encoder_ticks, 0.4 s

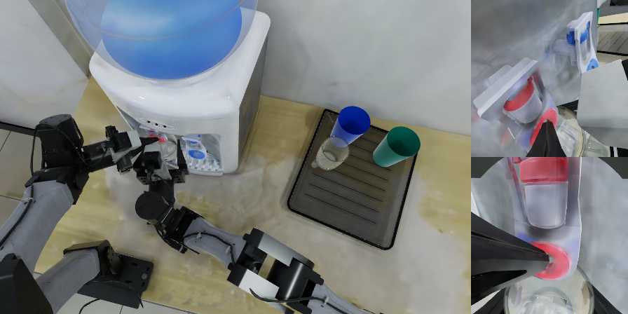R joints 75 149 103 47 58 0, 300 250 108, 96 28 -2, 28 -96 0, 72. L joints 21 67 28 -3 67 58, 289 262 157, 61 -75 -27, -79 -53 -31, 0. Camera 58 14 806, 34 8 -94, 22 -97 0
2902,3747,3215,2582,2712,2049,72,2287,2809,2371,2018,2805,2708,0

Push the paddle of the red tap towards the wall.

2902,3747,3215,2582,2712,2049,52,2283,2809,2386,2051,2777,2705,0
